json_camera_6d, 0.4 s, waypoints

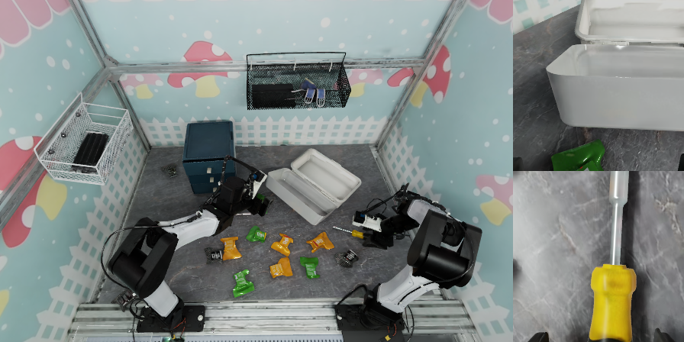R 405 241 899, -39 50 77, 32 -71 63, 61. L 20 77 891, 62 -22 75, 72 54 -44, 92. Camera 883, 0 -63 -78
{"right": {"position": [0.405, 0.241, 0.899], "rotation": [-0.863, -0.490, -0.120, 0.318, -0.713, 0.625], "gripper": 0.061}, "left": {"position": [0.020, 0.077, 0.891], "rotation": [0.306, -0.812, -0.497, 0.720, 0.539, -0.438], "gripper": 0.092}}

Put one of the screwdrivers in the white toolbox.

{"right": {"position": [0.406, 0.242, 0.912], "rotation": [-0.862, -0.493, -0.118, 0.337, -0.731, 0.593], "gripper": 0.060}, "left": {"position": [0.020, 0.078, 0.891], "rotation": [0.307, -0.813, -0.495, 0.720, 0.539, -0.438], "gripper": 0.092}}
